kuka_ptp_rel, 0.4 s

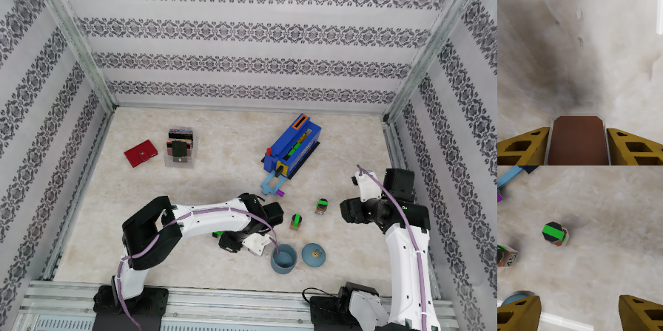R joints -11 59 54 -57 -13 -23, 246 -314 183, 49 13 -86, 27 -96 1, 50. L joints -63 115 82 -68 -13 45, 187 38 48, 12 29 -95, -95 31 -2, 34. Camera -121 -27 954, 53 2 -85, 5 -100 1

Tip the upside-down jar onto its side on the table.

R: GRIP(50.0)
L: PTP_REL {A1 -0.08, A2 0.06, A3 0.13, A4 -0.22, A5 0.05, A6 0.11}
L: GRIP(0.0)
